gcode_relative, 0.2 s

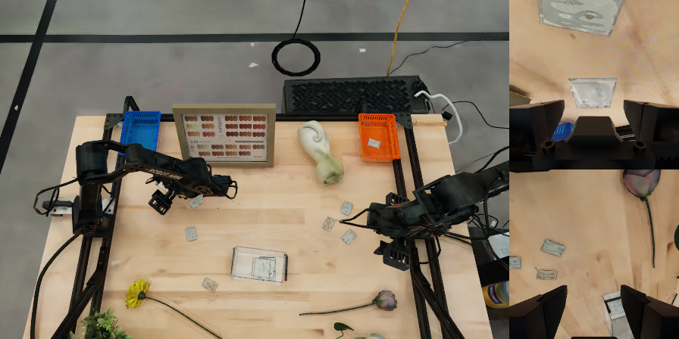R -74 -296 163, -16 30 -94, -94 24 24, 49. L 130 267 19, 36 52 -77, -82 58 1, 67. Camera -275 -10 1047, 40 2 -91, 1 -100 -1

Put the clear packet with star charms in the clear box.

T1 G91 G1 X1.0 Y-4.0 Z0.8 A-0.1 B0.3 C-1.3 S48.4
T2 G91 G1 X1.0 Y-0.4 Z-2.4 A0.0 B0.0 C0.0 S66.9
